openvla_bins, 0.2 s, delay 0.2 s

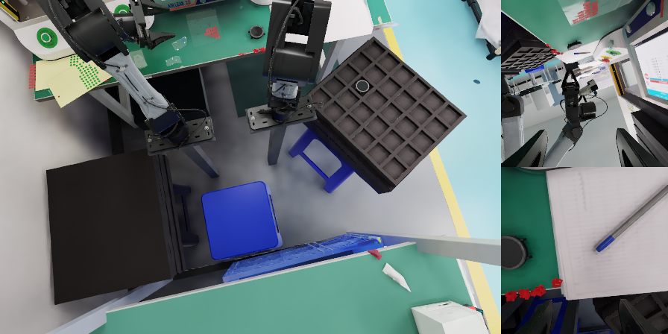R 124 -424 829, 0 -9 100, 100 -9 -1, 62. L -227 -398 754, 91 -25 34, -21 -97 -13, 66. Camera 799, -4 -21 -98

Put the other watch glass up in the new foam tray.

110 125 127 128 125 115 174 128 128 128 128 128 128 181
